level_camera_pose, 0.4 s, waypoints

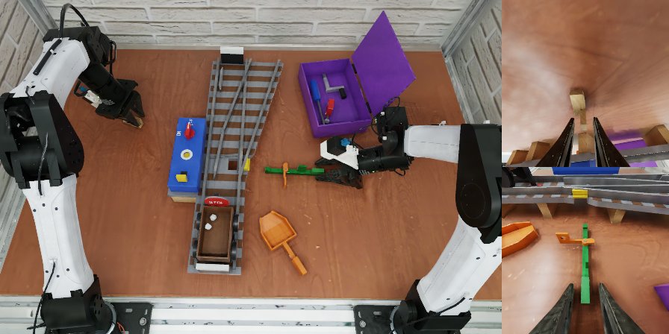R 168 697 334, -84 55 5, 5 -1 100, 36. L -290 687 478, 29 96 -4, 35 -7 93, 25. Camera 716, 0 90 44, 100 0 0
R542674333416555505505499600036 L428672369529596496535493593025

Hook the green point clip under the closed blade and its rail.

R542675333417555504504500600036 L428672369529596496535493593026
